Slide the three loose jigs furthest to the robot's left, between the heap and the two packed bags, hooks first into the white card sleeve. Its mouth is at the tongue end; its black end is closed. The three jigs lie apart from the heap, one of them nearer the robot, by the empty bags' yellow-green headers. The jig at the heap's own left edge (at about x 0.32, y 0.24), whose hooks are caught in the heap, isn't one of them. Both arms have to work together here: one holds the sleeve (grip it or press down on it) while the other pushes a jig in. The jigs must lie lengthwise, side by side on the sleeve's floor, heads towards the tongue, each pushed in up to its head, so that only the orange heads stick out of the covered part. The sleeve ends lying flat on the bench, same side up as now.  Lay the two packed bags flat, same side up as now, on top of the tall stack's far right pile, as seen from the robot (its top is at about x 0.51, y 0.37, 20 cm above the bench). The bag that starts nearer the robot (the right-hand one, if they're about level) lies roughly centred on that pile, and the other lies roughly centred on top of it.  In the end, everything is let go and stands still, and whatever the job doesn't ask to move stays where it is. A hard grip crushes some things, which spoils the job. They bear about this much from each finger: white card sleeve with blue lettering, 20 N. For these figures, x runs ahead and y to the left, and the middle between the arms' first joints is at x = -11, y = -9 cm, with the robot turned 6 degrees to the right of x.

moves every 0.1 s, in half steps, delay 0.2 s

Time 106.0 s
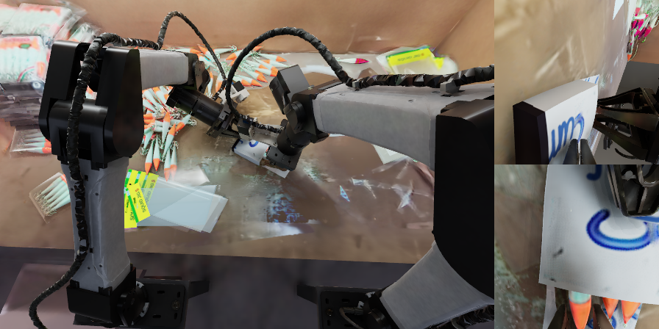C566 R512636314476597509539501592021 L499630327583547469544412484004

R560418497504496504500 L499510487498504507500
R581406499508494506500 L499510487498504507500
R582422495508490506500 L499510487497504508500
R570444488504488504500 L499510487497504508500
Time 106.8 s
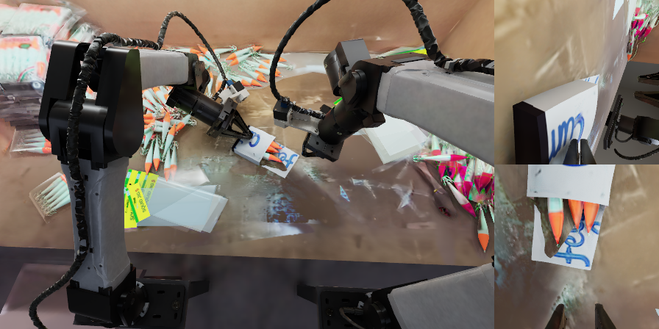C566 R530623313474596509540502592025 L499630327583547469544412484004

R519472497506492503540 L499510487498504507500
R517472498507494502540 L499510487498504507500
R518472499507494502540 L499510487497504508500
R518472499508494503530 L499510487497504508500
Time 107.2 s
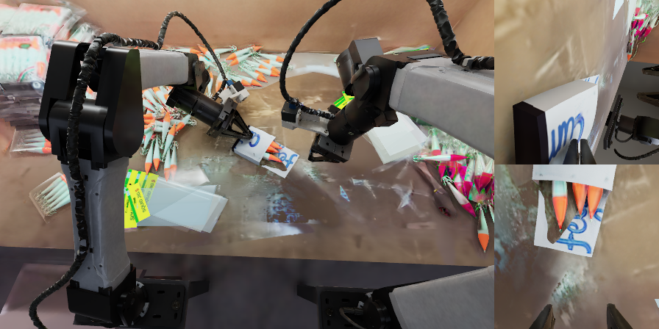C566 R533622312473596507537503593053 L499630327583547469544412484004

R518472499508496503522 L499510487497504508500
R516474499507496502507 L499510487498504507500
R510476499506496503500 L499510487498504507500
R504480499506496503500 L499510487497504508500
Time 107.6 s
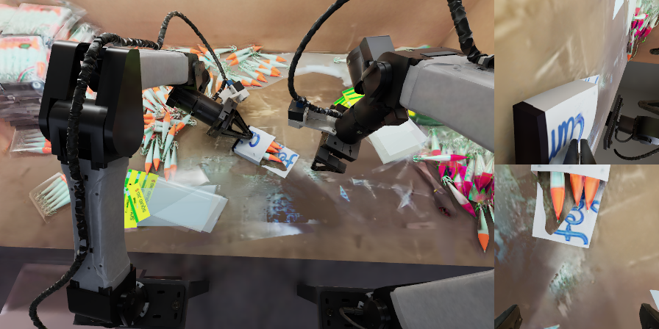C566 R536621311473596508537503593092 L499630327583547469544412484004

R503480500506496503500 L499510487497504508500
R501482501507496502500 L499510487497504508500
R501482501506498500500 L499510487498504507500
R501484501 L499510487498504507500
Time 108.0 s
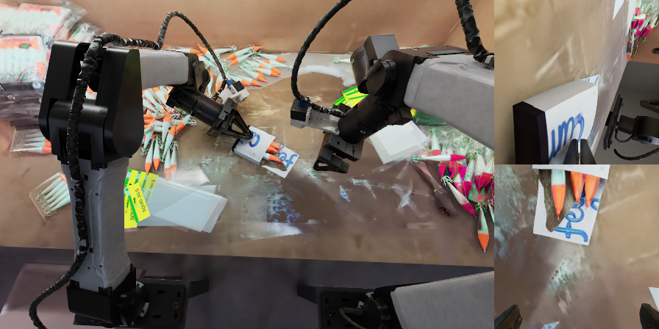C566 R537620311472596508536503593092 L499630327583547469544412484004

R501488501 L499510487498504507500
R501496501 L499510487497504508500
L499510487497504508500
L499508487498504507500
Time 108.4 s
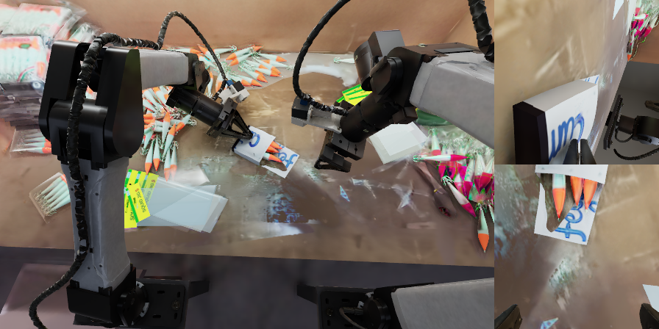C566 R537618311472595510535501594092 L499630327583547469544412484004

L499510487498504507500
L499510487497504508500
L499510487497504508500
R487506501501500501495 L499510487497504508500
R474510502500500503495 L499508487498504507500
R449520506501502504494 L499510487498504507500
R428530507501502507494 L499510487497504508500
R428534507501504507494 L499510487497504508500
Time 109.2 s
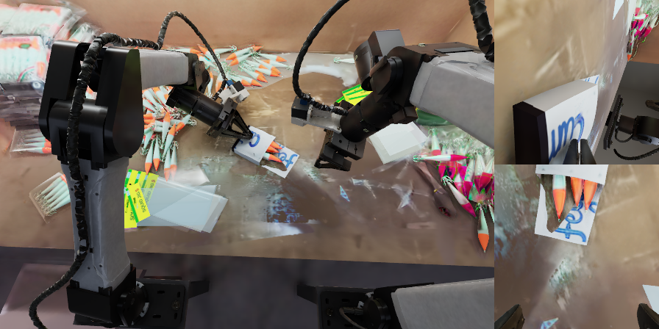C566 R536618312472595510535500594088 L499630327583547469544412484004

R436540504497506506494 L499510487498504507500
R447542505496510504494 L499510487498504507500
R452540503496508504494 L499510487497504508500
R459538502496508504494 L499510487497504508500
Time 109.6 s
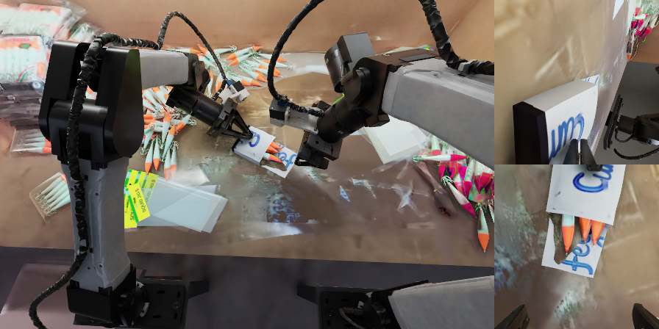C566 R525619313469594512533499594080 L499630327583547469544412484004

R467534500497508503494 L499510487497504508500
R475532499497506503494 L499510487498504507500
R476532498496504501494 L499510487498504507500
R478532496496504501494 L499510487497504508500
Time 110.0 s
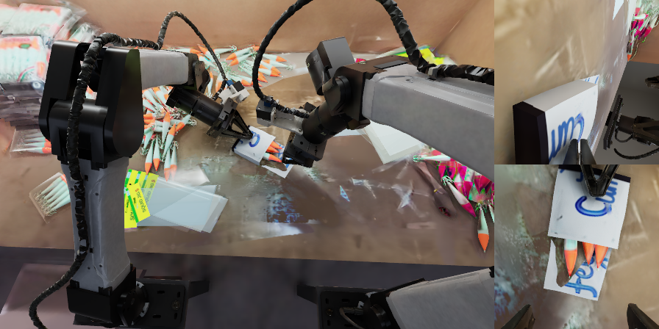C566 R519621314467593514535499594072 L499630327583547469544412484004

R478532496496504501494 L499510487497504508500
R478530496496504501494 L499510487497504508500
R480530496494504500494 L499510487498504507500
R487530495494504500494 L499508487498504507500
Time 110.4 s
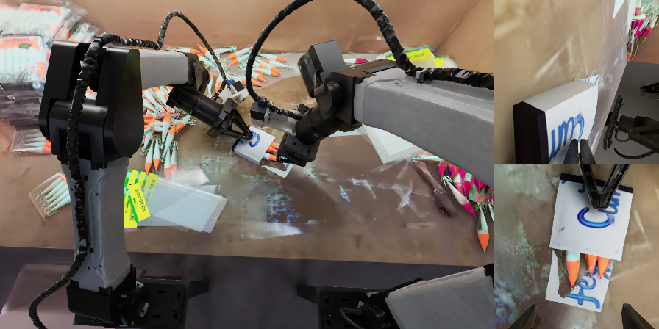C566 R516622314466593514536499593064 L499630327583547469544412484004

R492526494494502500494 L499510487497504508500
R496522496496502498494 L499510487497504508500
R495522494496502498494 L499510487497504508500
R495522494496502498494 L499508487498504507500
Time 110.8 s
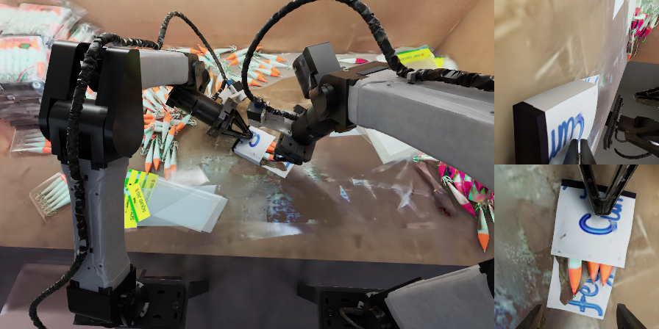C566 R515623315466593514536499593056 L499630327583547469544412484004

R497522494496502498494 L499510487498504507500
R500516494496502498494 L499510487497504508500
R501508499499502499494 L499510487497504508500
R500502500500500500494 L499510487498504507500
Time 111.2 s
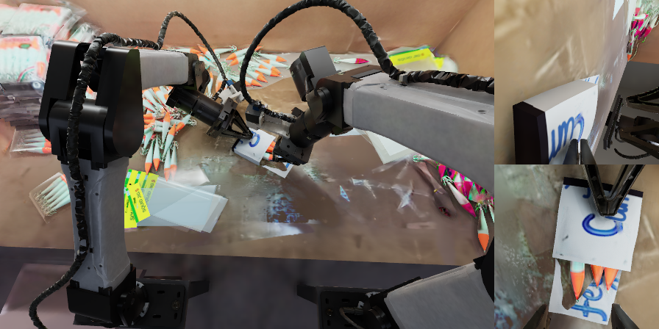C566 R514625314466593513537501593048 L499630327583547469544412484004

R500500500500500500494 L499510487498504507500
R501500499500500500494 L499510487497504508500
R501500499500500500494 L499510487497504508500
R501500499500500500494 L499510487497504508500
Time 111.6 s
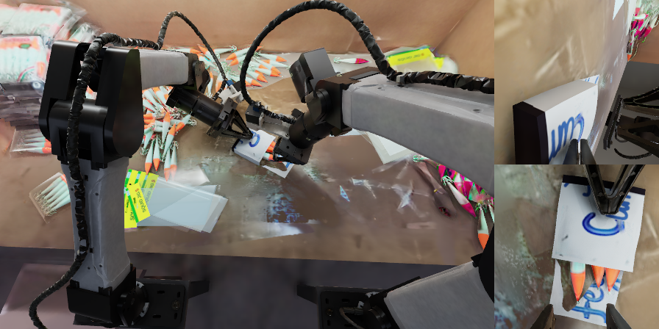C566 R514626314466593513538501593040 L499630327583547469544412484004

R501500499500500500494 L499510487498504507500
R500498500500500500494 L499510487498504507500
R500498500500500500494 L499510487497504508500
R501498501501500499494 L499510487497504508500
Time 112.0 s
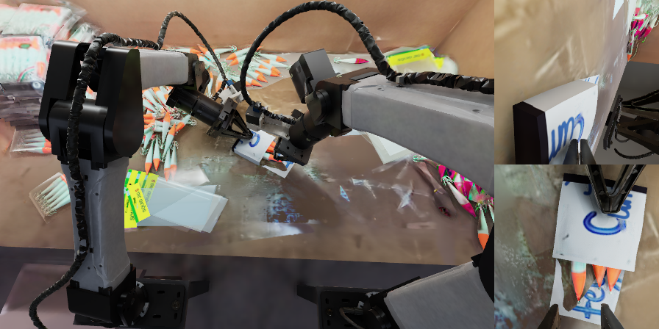C566 R514626314466593512538501593032 L499630327583547469544412484004

R501498501501500499494 L499508487498504507500
L499510487498504507500
L499510487497504508500
L499510487497504508500
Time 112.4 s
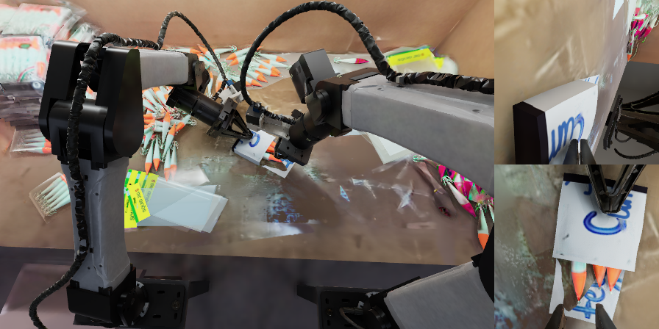C566 R514626314466593512538501593025 L499630327583547469544412484004

L499510487498504507500
R499508501499500496500 L499510487498504507500
R496516501499500493500 L499510487497504508500
R494530503498502491500 L499510487497504508500
R494538505496502490500 L499510487497504508500
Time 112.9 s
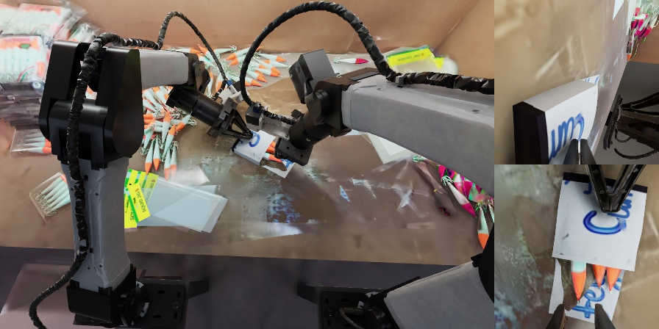C566 R514626314467594512537501593024 L499630327583547469544412484004

R497540506496504493500 L499510487498504507500
R498532507497504494500 L499510487498504507500
R498526507 L499510487497504508500
R500524506 L499510487497504508500
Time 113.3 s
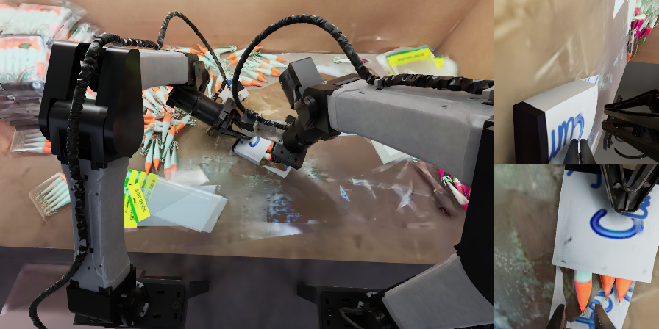C566 R513631313471595510537501593024 L499630327583547469544412484004

R501528501 L499510487497504508500
R503528500 L499510487498504507500
R501524499 L499510487498504507500
R501520501 L499510487497504508500
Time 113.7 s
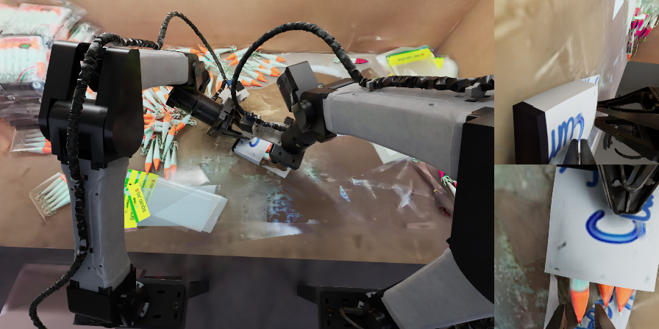C566 R513634314471595511538501592024 L499630327583547469544412484004

R501516501 L499510487497504508500
R500514500 L499510487497504508500
R501514499 L499510487497504508500
R501512499 L499510487498504507500
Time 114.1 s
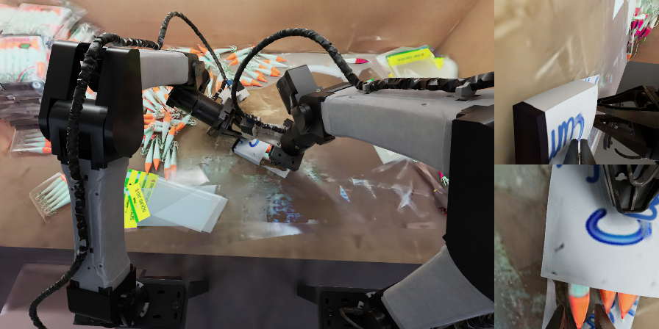C566 R513635314471595512538500592024 L499630327583547469544412484004

R503512497 L499510487498504507500
R503512497497500497495 L499510487497504508500
R503510497497500497495 L499510487497504508500
R501506499499500499494 L499510487498504507500
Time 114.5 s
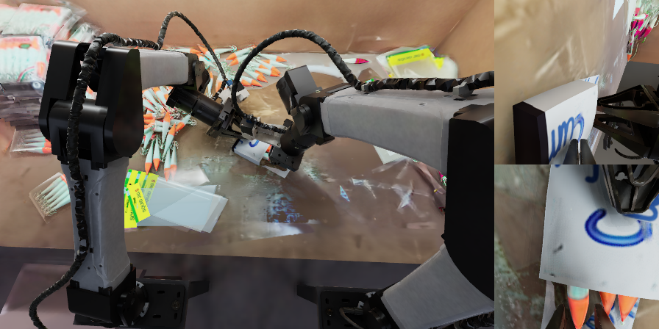C566 R513636314472595511538500592023 L499630327583547469544412484004

R500502500499500499494 L499510487498504507500
R500500500500500500494 L499510487497504508500
R500500500500500500494 L499510487497504508500
R500498500500500500495 L499510487497504508500
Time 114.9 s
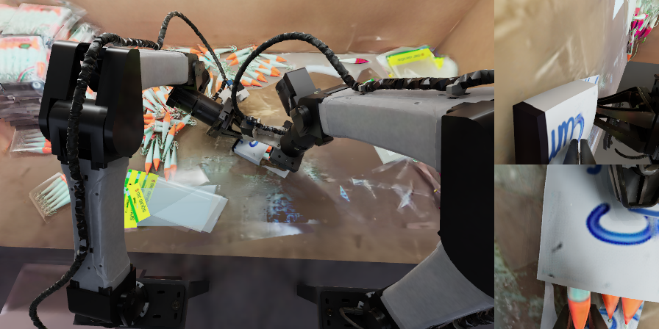C566 R513637314472596511538501592015 L499630327583547469544412484004

R500498500500500500495 L499508487498504507500
R500498500500500500495 L499510487498504507500
R500498500500500500495 L499510487497504508500
R500498500500500500507 L499510487497504508500
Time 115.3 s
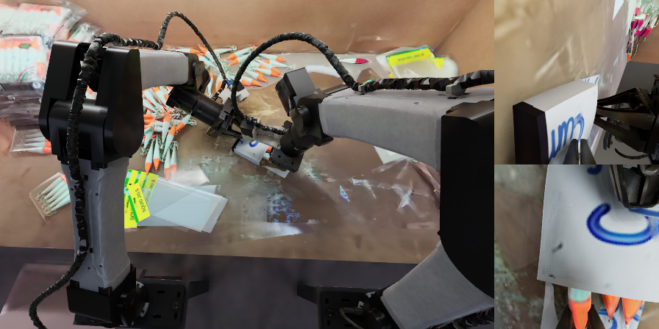C566 R513637314472596511538501592013 L499630327583547469544412484004

L499510487497504508500
L499510487498504507500
L499510487498504507500
L499510487497504508500
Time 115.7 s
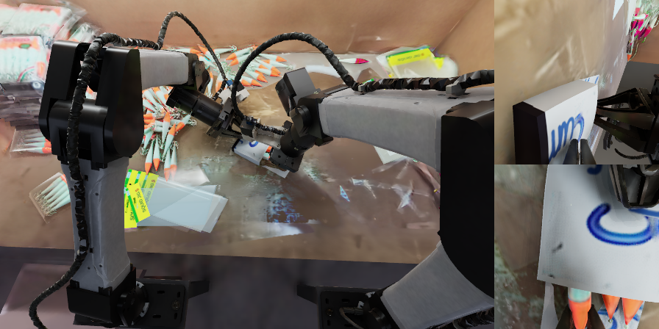C566 R513637314472596511538501592013 L499630327583547469544412484004

L499510487497504508500
L499510487497504508500
L499510487498504507500
L499510487498504507500
L499510487497504508500
L499510487497504508500
L499510487497504508500
L499508487498504507500
L499508487498504507500
L499510487497504508500
L499510487497504508500
L499508487497504508500
R497498497500504500500 L499510487498504507500
R496498493499510499500 L499510487498504507500
R494498487500518497500 L499510487497504508500
R490498480499524496500 L499510487497504508500
R494498481499520499500 L499510487497504508500
R494498487499518499500 L499510487498504507500
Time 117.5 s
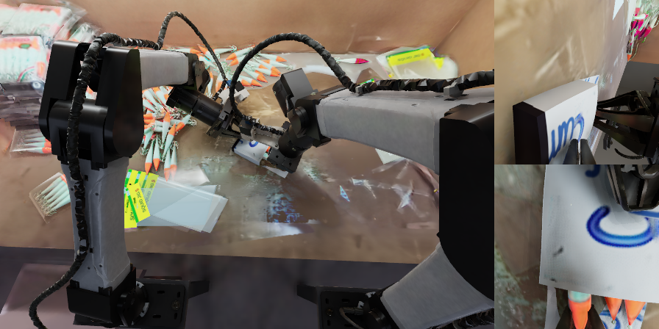C566 R512637313474596511543501590013 L499630327583547469544412484004

R493498495500516500500 L499510487498504507500
R490498501501512499500 L499510487497504508500
R486498505503508500500 L499510487497504508500
R490498507 L499510487497504508500
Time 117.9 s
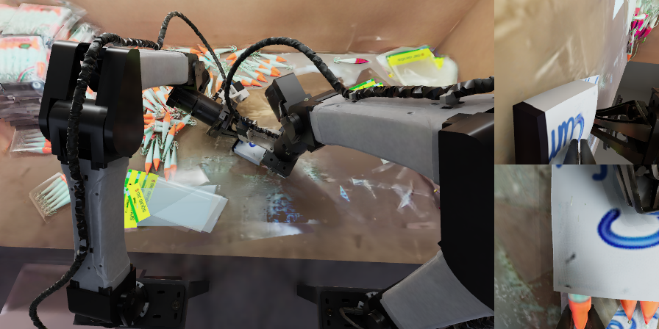C566 R510637311476596512550502587013 L499630327583547469544412484004

R488498508 L499510487498504507500
R490498512 L499508487498504507500
R491498514 L499510487497504508500
R492498512 L499510487497504508500
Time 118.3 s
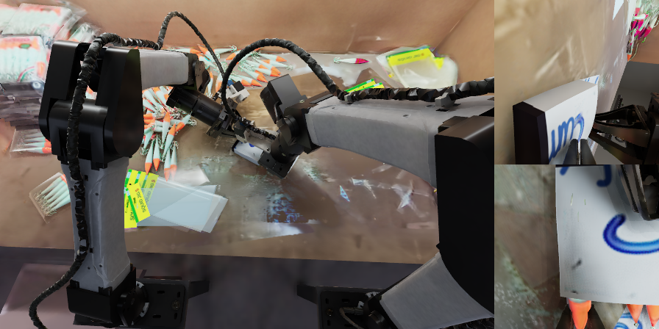C566 R509637311477596512552502586013 L499630327583547469544412484004

R495502510 L499510487497504508500
R495504507 L499510487498504507500
R497502508 L499510487498504507500
R497504508 L499510487497504508500
R497502508 L499510487497504508500
R497502506 L499510487497504508500
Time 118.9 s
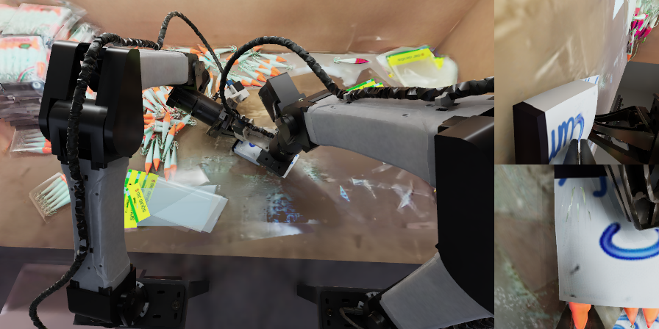C566 R508636312477596513552501585013 L499630327583547469544412484004

R498500504 L499510487497504508500
L499510487498504507500
L499510487498504507500
L499510487497504508500
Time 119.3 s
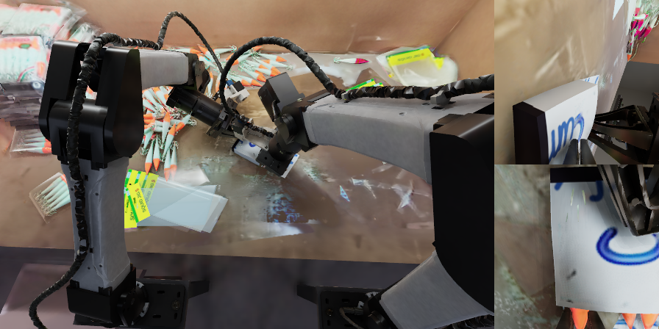C566 R508637313476596514552501585013 L499630327583547469544412484004

L499510487497504508500
R500500500500500500514 L499508487497504508500
R500500500500500500505 L499510487498504507500
L499510487498504507500
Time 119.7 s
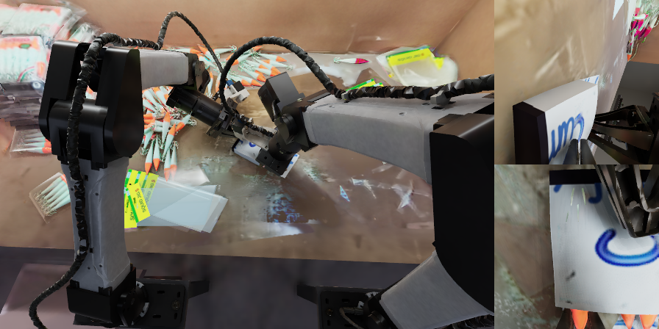C566 R508637313476596514552500585015 L499630327583547469544412484004

R501500499499500499495 L499510487497504508500
R503494497 L499508487497504508500
R504488496 L499510487497504508500
R513474494499498501500 L499510487498504507500
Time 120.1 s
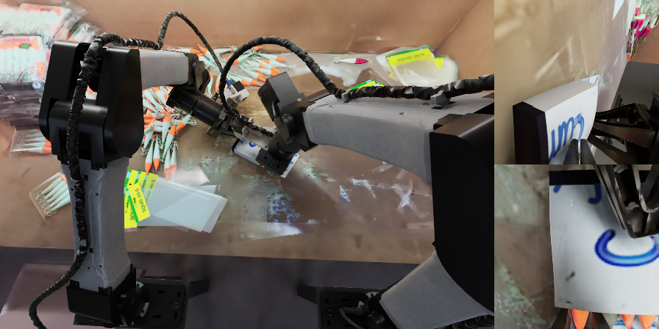C566 R508637313476596514552500585018 L499630327583547469544412484004

R522462494500496503500 L501510489498504507500
R531456501503494506500 L499510487497504508500
R532454509505492509500 L499508487497504508500
R528458510505490512500 L499510487497504508500
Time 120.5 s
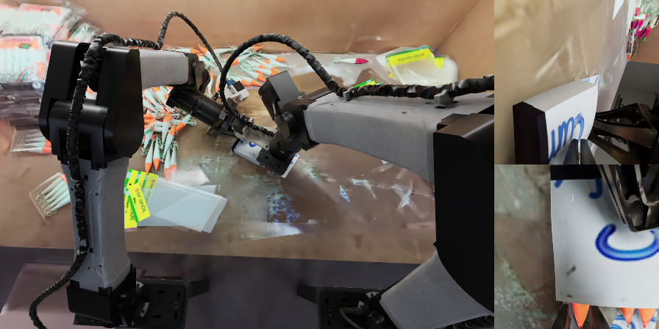C566 R509636312477596513552501585018 L499630327583547469544412484004

R520466507505488512500 L499510487498504507500
R513470502505486512500 L498510489498504507500
R506472500504488510500 L499510487497504508500
R507472499504490510500 L499510487497504508500
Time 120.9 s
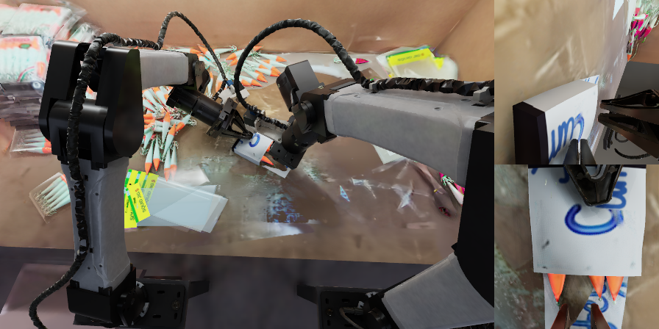C566 R514632315474596515551500586018 L499630327583547469544412484004

R508472500504490510500 L499508487497504508500
R511472503504490510500 L499510487498504507500
R508472503505490509500 L499510487498504507500
R503472500505492509500 L499510487498504507500
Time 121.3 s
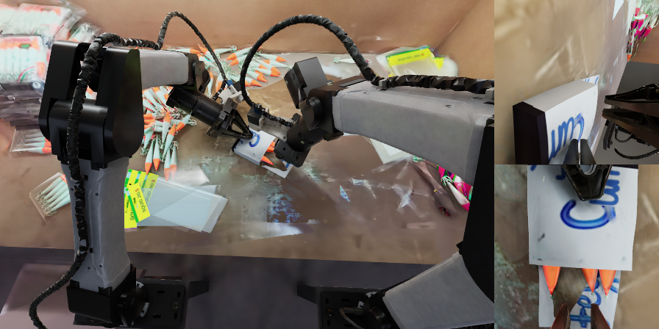C566 R516631316472595514548501588018 L499630327583547469544412484004

R499474499504494507500 L499508487497504508500
R497476497504494507500 L499508487497504508500
R500478497504496507500 L499510487497504508500
R500478497503496506500 L498510489498504507500
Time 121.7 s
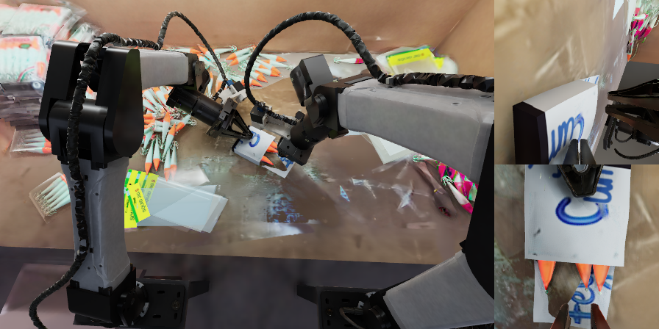C566 R517631316471594515546501589018 L499630327583547469544412484004

R500478497503496506500 L499510487498504507500
R499482496503498506500 L499510487498504507500
R499488496 L499510487497504508500
R499498496 L499510487497504508500
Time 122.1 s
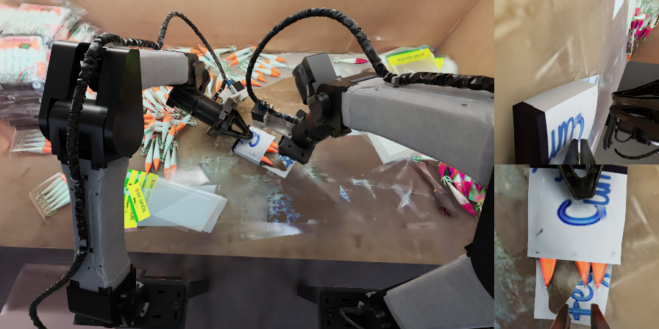C566 R517629317469594516545500589018 L499630327583547469544412484004

R500504494 L499510487497504508500
R502506496 L499510487498504507500
R502506496 L499510487498504507500
R502506496 L499510487497504508500
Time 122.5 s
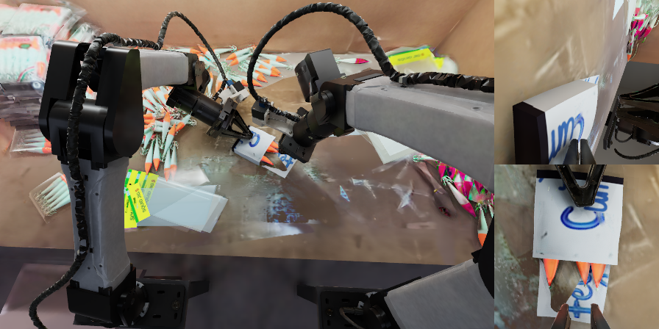C566 R517627317467593516545500589018 L499630327583547469544412484004

R502506496 L499510487497504508500
R502506496 L499510487497504508500
R503506497 L499510487498504507500
R501504499 L499508487498504507500
L499508487497504508500
L499508487497504508500
R501512501497500497495 L499510487497504508500
R501520504496502493495 L499510487498506507500
R504534507493504490495 L499510487498504507500
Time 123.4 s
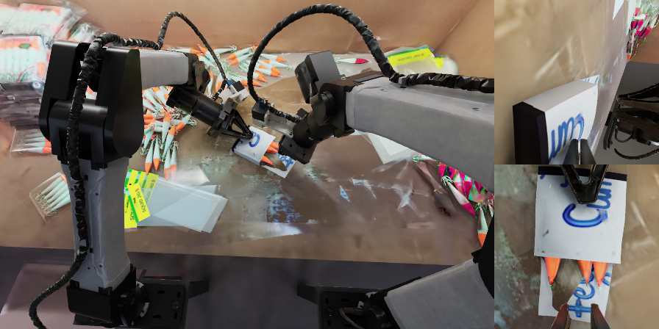C566 R517628316467593516545501589017 L499630327583547469544412484004

R505548512492504485500 L499510490498504507500
R504544516496504487500 L499510490498504507500
R499534520500504492500 L498510489498504507500
R491518522506502495500 L499510487498504507500
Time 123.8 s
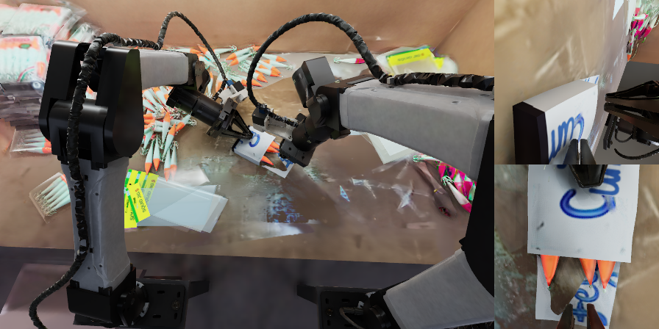C566 R518633315471595511546504589012 L499630327583547469544412484004

R486514523506502497500 L499510487498504507500
R486512521 L499510487497504508500
R486510518 L499510487497504508500
R489504518 L499508487497504508500
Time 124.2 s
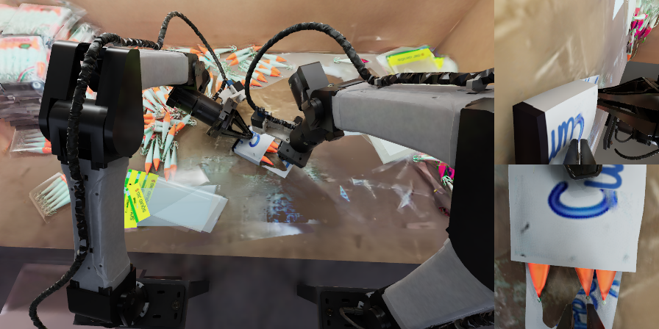C566 R517636316472595511546503589012 L499630327583547469544412484004

R491500517 L499510487498504507500
R492500515 L499510487498506507500
R491502511 L499510487497504508500
R488502505 L498510489498504507500
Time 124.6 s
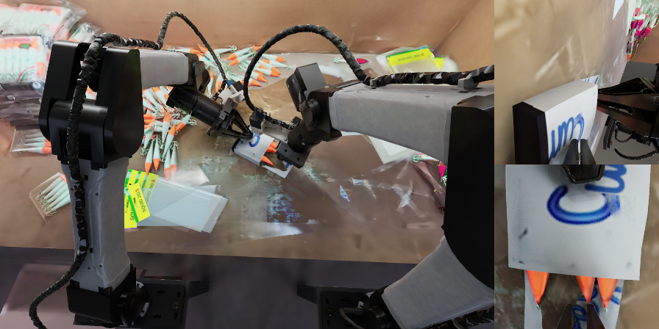C566 R517637316472595511546503589012 L499630327583547469544412484004

R487502501 L499510490500504508500
R487502498 L499510490498504507500
R485500495 L499510487497504508500
R486500497 L499508487497504508500
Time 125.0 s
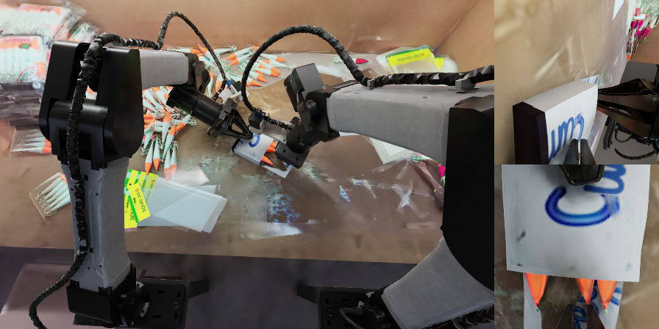C566 R517637317474596512547502588012 L499630327583547469544412484004

R486500497 L499510487498504507500
R490496498 L499510487498504507500
R493492495 L499510487498506507500
R500476492 L499510487497506508500
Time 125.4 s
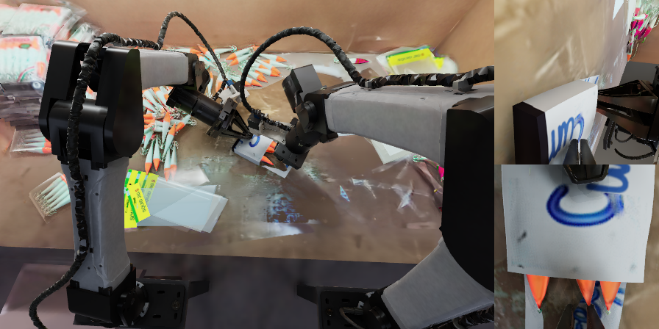C566 R516637316475596512548502588012 L499630327583547469544412484004

R509462489 L499510487497504508500
R526440479501500501500 L499510490500504508500
R543426467501502501500 L499510490500504508500
R563420453500506500500 L499510490498504507500
R575422440497508500500 L499510487498506507500
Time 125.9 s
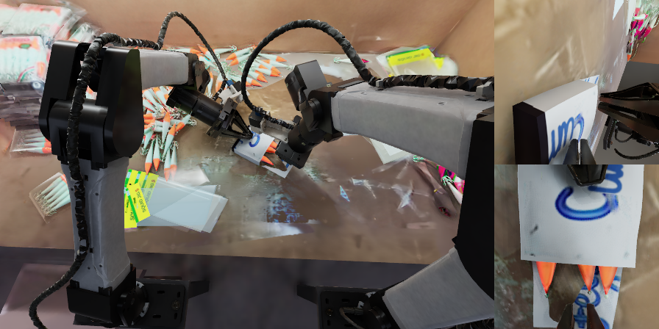C566 R518632315474596514548500588012 L499630327583547469544412484004

R566442439494506500540 L499508487497506508500
R553458446493502501540 L498510489498504507500
R527482459492498500540 L499510490500504508500
R511496471493496501540 L499510490500506508500
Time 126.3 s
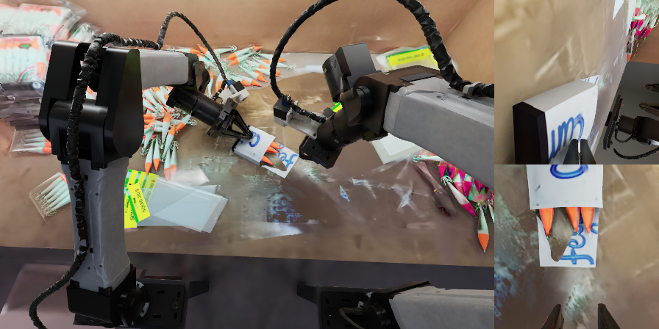C566 R529619310475595519554498584040 L499630327583547469544412484004

R501500480493496501535 L499510490498506507500
R499500484496496501516 L498510489498504507500
R498498489 L499510490500504508500
R498498491 L499510490500504508500
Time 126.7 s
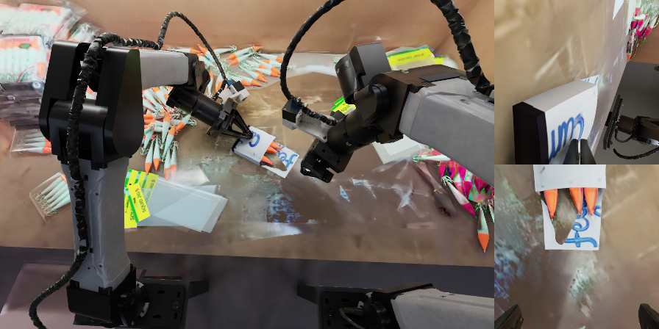C566 R532618307476596516554500584092 L499630327583547469544412484004

R499498493 L498510489498504507500
R499496496 L499510487498506507500
R499496496 L499510487498506507500
L499510487498504507500
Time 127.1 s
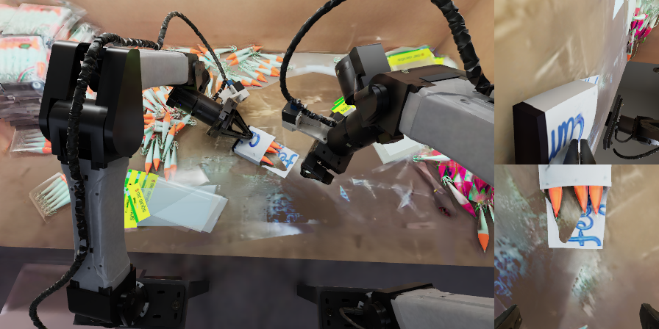C566 R531618306475596515553501585092 L499630327583547469544412484004

L499510490500504508500
L499510490500504508500
L499510487498504507500
L499510487498506507500
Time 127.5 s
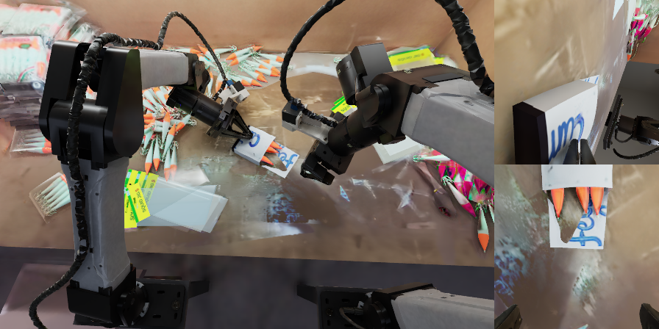C566 R531617306475596515552501585092 L499630327583547469544412484004

L499510487498506507500
L499508487498504507500
L499508493500504508500
L499506499500506508500
L499504496498506507500
L500502497500504508500
L499490496501504507500
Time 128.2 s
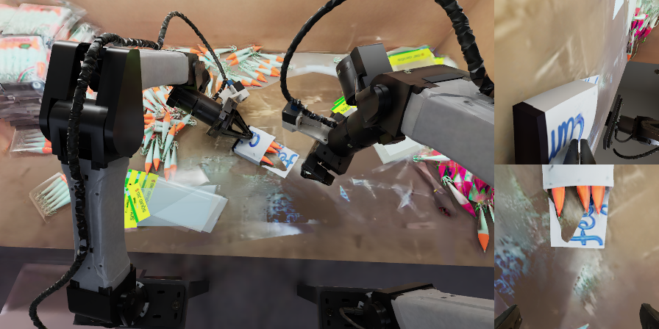C566 R531618306475596515552501585093 L499630327583547469544412485004

L499480496503504506500
L489460494504504507500
L480438493507502510500
L450416484516496518500
L422394474523492522500
L405392473527486518500
